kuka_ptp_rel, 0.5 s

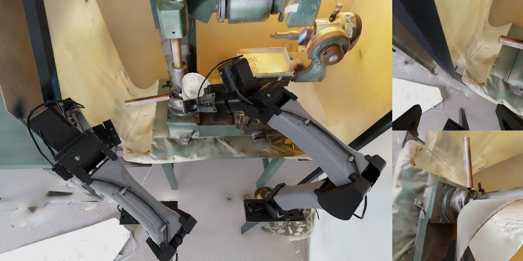R joints 40 74 82 -48 -8 -66, 265 28 306, 48 60 -64, 75 10 65, 6. L joints 51 47 82 -83 16 17, 138 334 322, 61 33 -72, 47 -88 0, 92. Camera -155 38 823, 53 1 -85, -1 -100 -2

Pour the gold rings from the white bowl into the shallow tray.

R: PTP_REL {A1 -11.16, A2 -2.63, A3 1.99, A4 2.54, A5 -9.20, A6 1.23}
R: GRIP(4.6)
